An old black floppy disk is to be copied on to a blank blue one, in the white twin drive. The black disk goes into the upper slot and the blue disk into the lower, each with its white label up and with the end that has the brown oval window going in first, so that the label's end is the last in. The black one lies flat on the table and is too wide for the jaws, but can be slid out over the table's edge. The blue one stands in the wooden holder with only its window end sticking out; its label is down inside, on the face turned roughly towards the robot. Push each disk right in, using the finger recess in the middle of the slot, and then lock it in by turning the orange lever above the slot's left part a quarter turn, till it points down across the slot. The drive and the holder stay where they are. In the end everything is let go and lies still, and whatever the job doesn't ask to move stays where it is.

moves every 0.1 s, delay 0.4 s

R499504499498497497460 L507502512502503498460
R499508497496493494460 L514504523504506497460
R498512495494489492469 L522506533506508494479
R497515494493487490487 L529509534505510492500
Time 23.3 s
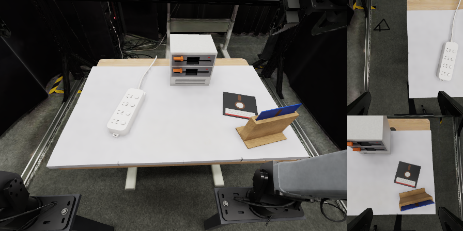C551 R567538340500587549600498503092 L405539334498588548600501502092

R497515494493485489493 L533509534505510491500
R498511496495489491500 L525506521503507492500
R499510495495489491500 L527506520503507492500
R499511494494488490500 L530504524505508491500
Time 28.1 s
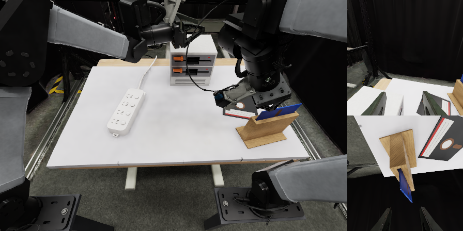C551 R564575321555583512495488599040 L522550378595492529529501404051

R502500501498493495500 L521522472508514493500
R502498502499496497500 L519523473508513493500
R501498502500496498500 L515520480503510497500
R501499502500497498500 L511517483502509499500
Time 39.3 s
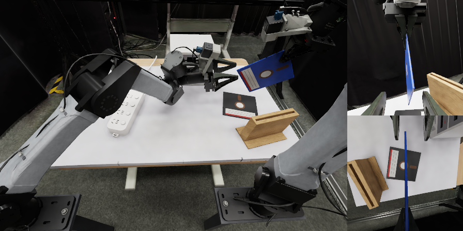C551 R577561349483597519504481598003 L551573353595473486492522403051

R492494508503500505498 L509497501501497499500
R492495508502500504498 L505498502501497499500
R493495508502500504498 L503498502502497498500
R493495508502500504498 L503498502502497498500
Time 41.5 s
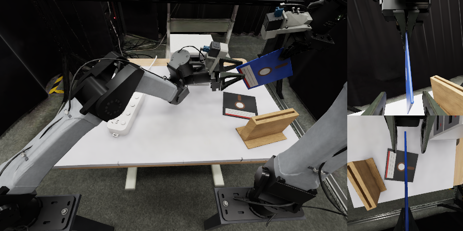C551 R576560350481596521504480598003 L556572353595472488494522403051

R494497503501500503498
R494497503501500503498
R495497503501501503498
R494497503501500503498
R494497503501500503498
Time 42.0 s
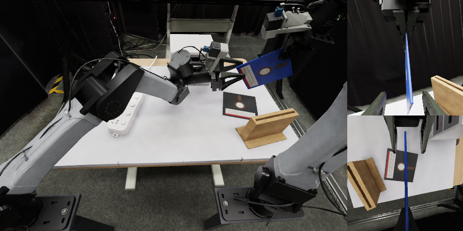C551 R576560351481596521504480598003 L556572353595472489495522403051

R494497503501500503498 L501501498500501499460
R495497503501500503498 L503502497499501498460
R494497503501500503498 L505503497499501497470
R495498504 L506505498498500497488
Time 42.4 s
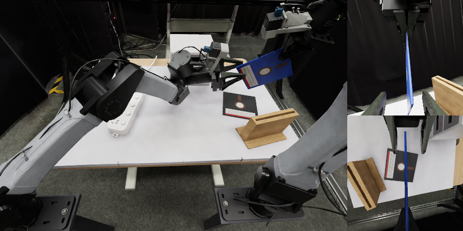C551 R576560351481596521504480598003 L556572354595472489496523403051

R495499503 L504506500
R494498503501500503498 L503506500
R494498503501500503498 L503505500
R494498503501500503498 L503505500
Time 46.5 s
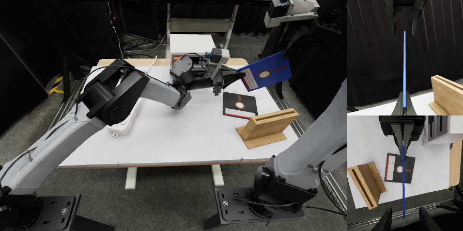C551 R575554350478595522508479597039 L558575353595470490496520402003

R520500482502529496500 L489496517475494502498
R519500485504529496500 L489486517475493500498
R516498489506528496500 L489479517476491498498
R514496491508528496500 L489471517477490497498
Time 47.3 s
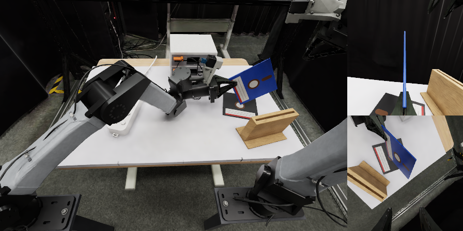C551 R586551344495592539550468581039 L556587356597478506502482402003

R501492509515521502500 L495479502477488495498
R500492511516520504500 L495478500478487495498
R498494513517519506500 L494476499479486494498
R496495514517518507500 L493476499480484493498
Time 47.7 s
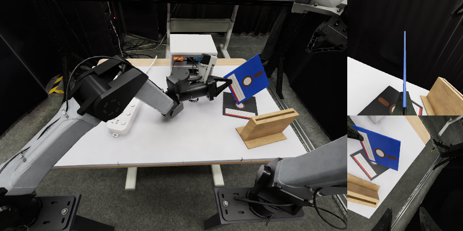C551 R589547347508583554565454560039 L553588360596482522513458410003

R495498514517517509500 L492478497480483493498
R495499515518516510500 L490480496481481493498
R494504514518515512500 L488480493482480492498
R493507514517514514500 L486480492483479492498
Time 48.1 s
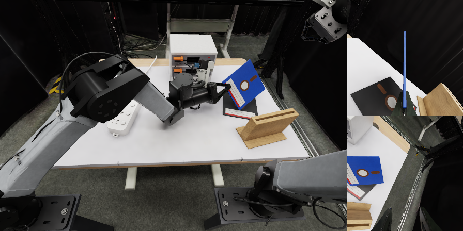C551 R587542355515570570574445538039 L553592358593491537523437426003

R492513513516513516500 L483479490484477491498
R492518513516512517500 L480479488486476490498
R491527510515511519500 L475477487487474489498
R491533507514510520500 L471477487488474489498
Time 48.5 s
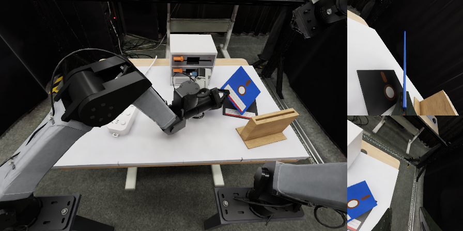C551 R583539363516552584582446518039 L552596354585499553533422446003

R492541502511510521500 L466475490490474487498
R493545497509510521500 L463473492491475486498
R497539495506509518500 L467474496494479488498
R500541490504508516500 L468472499495482487498
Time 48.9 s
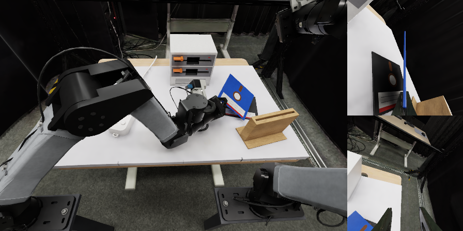C551 R577543370514535593591458503039 L548598347572507569539414467003

R501543487504508515500 L467471500496483485498
R499552485502508516500 L466472499496484484498
R500554481500508515500 L466473499496485484498
R502553477499508515500 L466473500496486484498
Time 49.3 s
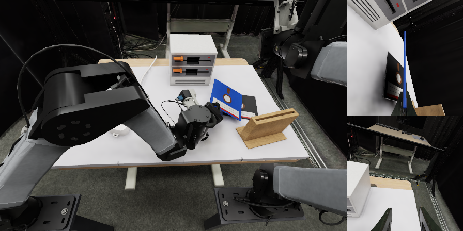C551 R573553371511526596596474496039 L541599343558510581539409483003

R503550474499508514500 L465473502497487483498
R504538480499507510500 L473474502498490485498
R505525487498506507500 L471476504498490485498
R507513493498506503500 L468477507498490484498
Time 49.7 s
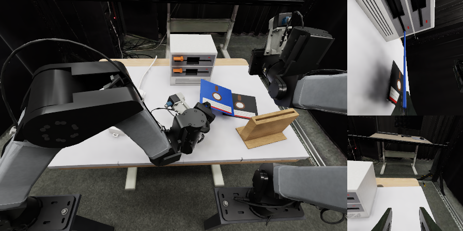C551 R570566367510520597599490492039 L531597342545509589530405495003

R507507494499505501500 L467478508498490483498
R507507494499505501500 L474479507499492486498
R507507494499505500500 L479484511500494489498
R507507494499505500500 L483487511500495491498
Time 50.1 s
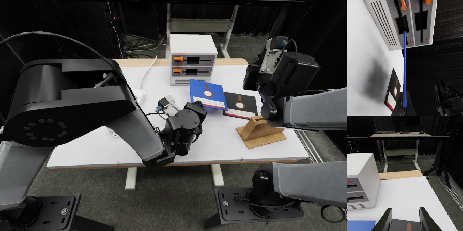C551 R569575363510521597599500490039 L524595342537508592519402500003

R507507494499505500500 L484490512500496493498
R507507494499505500500 L486494510500497495498
R507507494499505500500 L488497508500498497498
R507507494499505500500 L491502507
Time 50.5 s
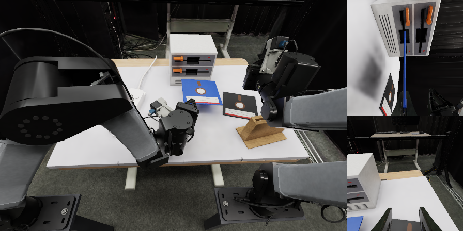C551 R569575363510521597599501489039 L518594344533506594508400503003

R507507494499505500500 L492505507
R506506496499504500500 L492508507
R504503497499503500500 L493506506
R502501498 L495502505
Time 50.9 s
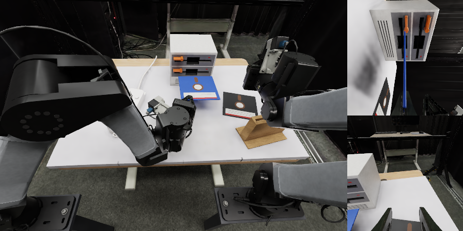C551 R569575363511521597599501489039 L516593346530504595502400503003

R501501499 L496499504
L496498504
L497498504
L497498504
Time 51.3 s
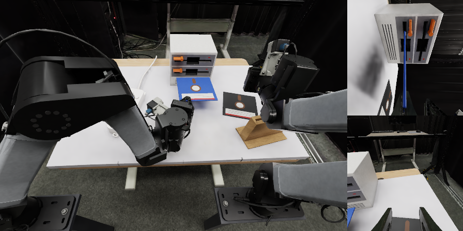C551 R571577362514522597599501486039 L515596347529504596503400504003

L498498503
L499499501
L499499501
L499499501
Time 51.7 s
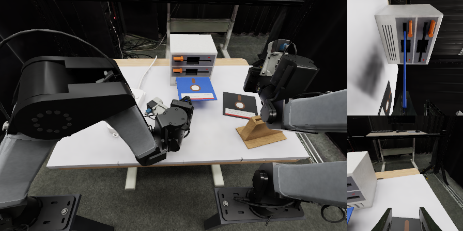C551 R571577362514522596599501485039 L514595348529504596502400504003

L499498501
L499499501
L499499501
L498499501
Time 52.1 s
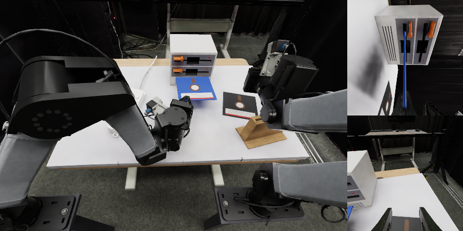C551 R571577362514523596599501485039 L514595348529504596502400504003

L498499501
L498499501
L498499501
hold
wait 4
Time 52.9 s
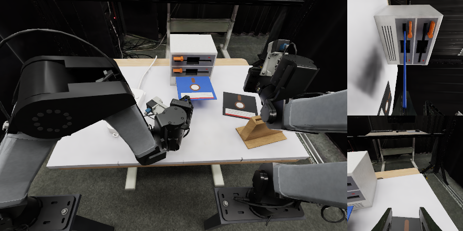C551 R571577362515522596599501485039 L514595348529504596502400504003

L500498500
L500497500
L500497500
L500498503
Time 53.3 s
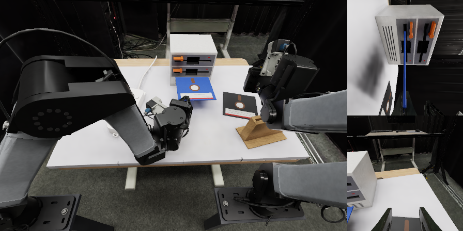C551 R571577362515522596599501485039 L514596348529504596503400504003

L500498506
L500499509501500499498
L501499510
L503500509
L505502509501501499498
L506502510
L506502511
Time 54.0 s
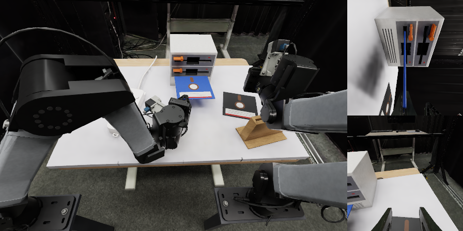C551 R571577362515522596599501485039 L513596349529504596502400504003

L506501508
L507500505
L507500503
L506500503
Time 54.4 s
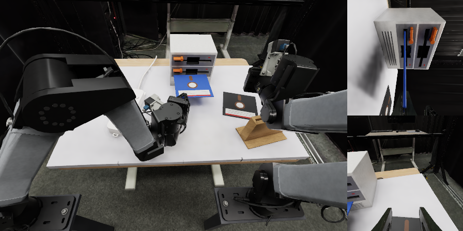C551 R571577362515522596599501485039 L512596352529504596501400503003

L506500503
L506500503
L505500503
L505500503
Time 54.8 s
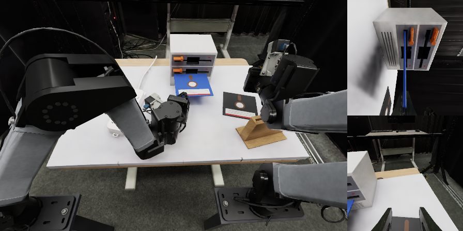C551 R571577362515522596599501485039 L512596353530504595501400503003

L505501503
L505500503
L505501503
L505500503
L505500503
L505500503
L505500503
L505500503
L504500502
L502501501
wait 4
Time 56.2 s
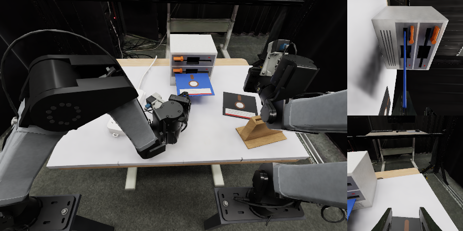C551 R571577362515522596599501485039 L513596354530503595500400503003

L501498501
L502498502
L502498504
L501499506
L500500507
L500501507
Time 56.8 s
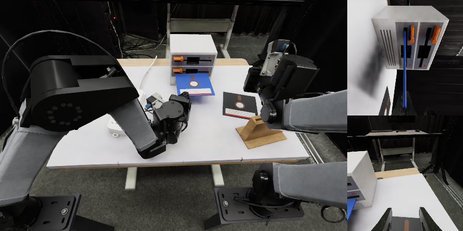C551 R571577362515522596599501485039 L514596354530503595500400503003

L499502508
L498502510
L496502509
L495502511500499501498
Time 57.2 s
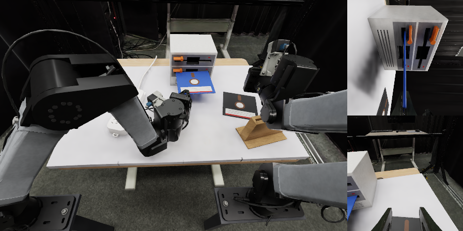C551 R571577362515522596599501485039 L514595356530502595499400502003

L493501513
L493501513
L491500515500497501498
L490500517500496501498
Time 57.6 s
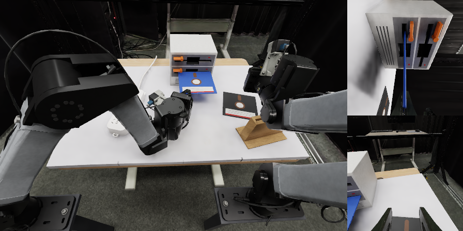C551 R571577362515522596599501485039 L516596356533502594500400503003

L489500518500496501498
L488500519500495500498
L500500500500500500498
L500500500
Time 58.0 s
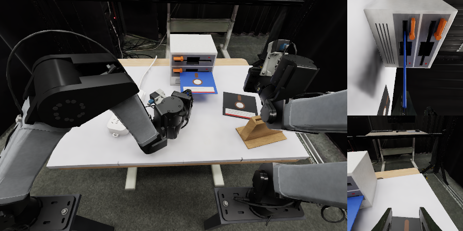C551 R571577362515522596599501485039 L517596357536503593500400503003

hold
hold
L499500496
L499500490
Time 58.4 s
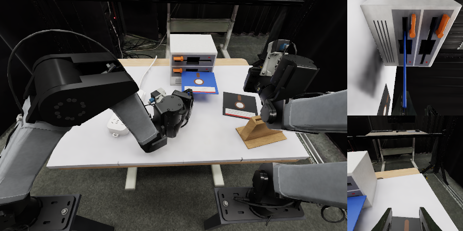C551 R571577362515522596599501485039 L517596358539503592501400503003

L499500482
L497500475
L494496471499497501497
L491489473499495501498
L487477478500493499498
L486466480502492497498
L487469484502492497498
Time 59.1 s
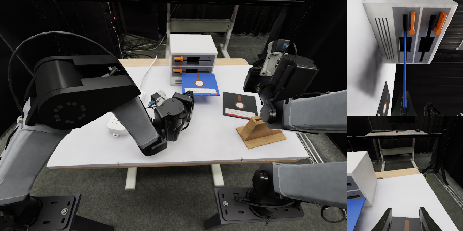C551 R571577362515522596599501485039 L518597354538503592501400502003

L487479488501492498498
L488491494500494500498
L490497498500496500498
L492499499
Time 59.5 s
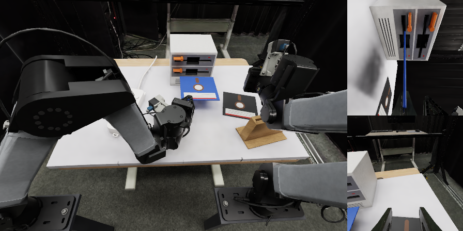C551 R571577362515522596599501485039 L517595348535504594502400503003

L494499499
L495502499
L495506500
L495508502
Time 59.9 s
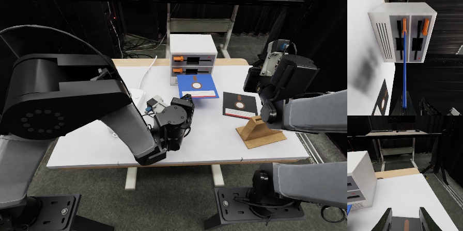C551 R571577362515522596599501485039 L515592347530502595501400502003

L495511503
L495507503
L496503501
L498500500
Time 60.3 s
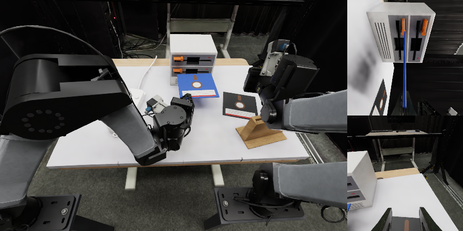C551 R571577362515522596599501485039 L515592347530501595500400502003

hold
L498500500
hold
hold
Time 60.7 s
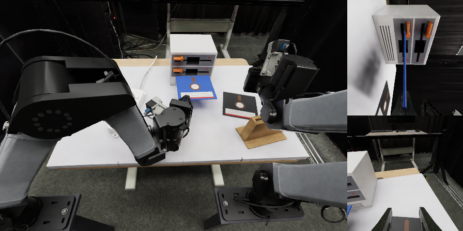C551 R571577362515522596599501485039 L514594347529502596501400502003

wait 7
L499501502
L499502504
L499503508
L500504510
L502502507
L505500506
L506500506
L506500507
L505501508499503500498
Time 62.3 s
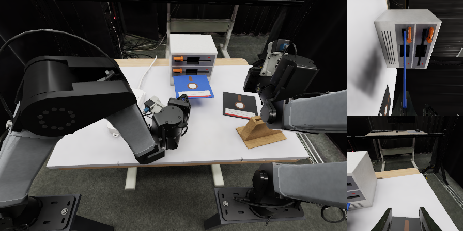C551 R571577362515522596599501485039 L512596350527503596501400502003

L506501508
L507501507499503500498
L507499504
L507501501
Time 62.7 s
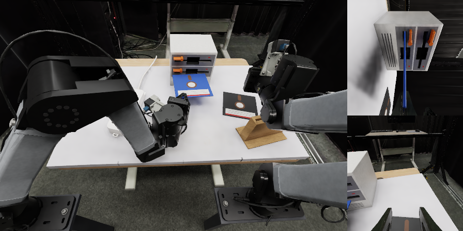C551 R571577362515522596599501485039 L512596352526503596501400502003

L507501500
L506501500
L506500500
L506500500
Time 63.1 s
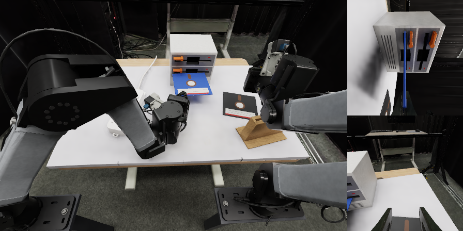C551 R571577362515522596599501485039 L512596354526503596501400503003

L506500500
L506500500
L506500500
L505500500
L504500500
L502500500
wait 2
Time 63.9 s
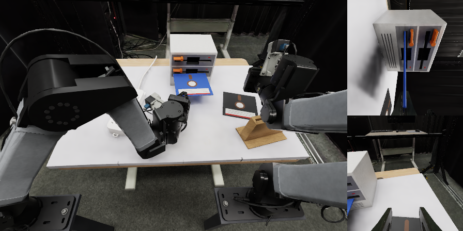C551 R571577362515522596599501485039 L512596354528503596502400503003

hold
L502501501
L503500502
L504500503501501499498
L504500504
L502500506
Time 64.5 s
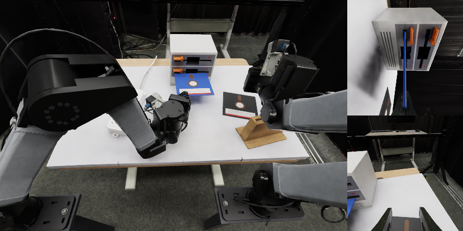C551 R571577362515522596599501485039 L513596354529503596501400503003

L501498507
L500498508
L499499508
L499500509500501500498
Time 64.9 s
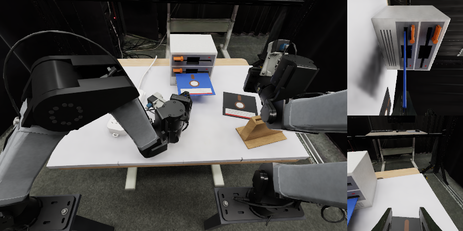C551 R571577362515522596599501485039 L514597355529503596501400503003

L499500509
L499501507
L499501506
L499501507500502500498
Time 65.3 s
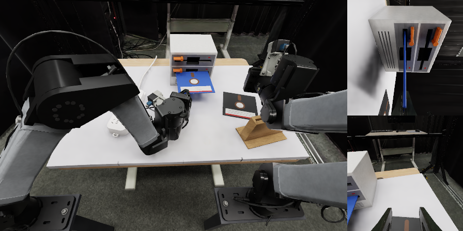C551 R571577362515522596599501485039 L514596357529503596500400503003

L499501507
L499501508
L500501508
L499501508
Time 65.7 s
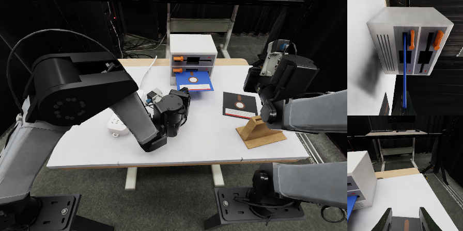C551 R571577362515522596599501485039 L513596360530503595500400503003

L499502508
L498502509501501500498
L498502508
L498502509
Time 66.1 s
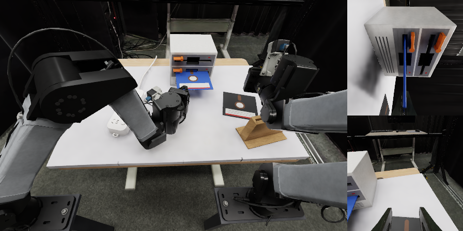C551 R571577362515522596599501485039 L513596362531503595500400503003

L498502509
L498502508
L498502508
L498502509
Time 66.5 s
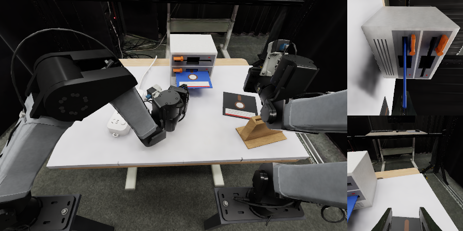C551 R571577362515522596599501485039 L513596365532502595500400502003

L498502509
L498502509
L498502509
L498502508
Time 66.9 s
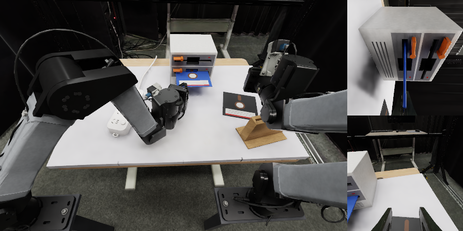C551 R571577362515522596599501485039 L513596367533502595500400502003

L498502509
L498502509
L498502508
L498502508501500500498
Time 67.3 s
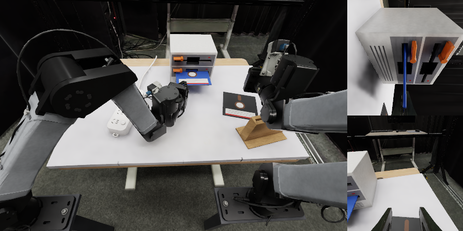C551 R571577362515522596599501485039 L513596369533502595500400502003

L498502509
L498502509
L498502509
L498502509
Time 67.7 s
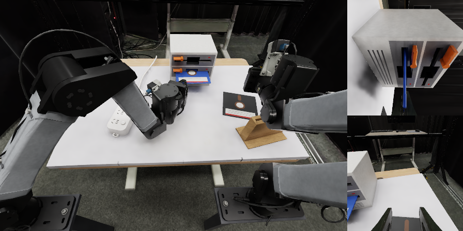C551 R571577362515522596599501485039 L513597372533502595500400502003

L498502508
L498502509
L498502509
L498502509
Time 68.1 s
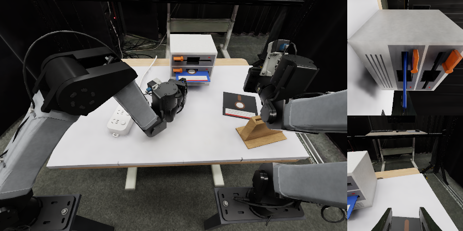C551 R571577362515522596599501485039 L513597374533501594500400501003

L498502506
L499502503
L499502501
L499502501
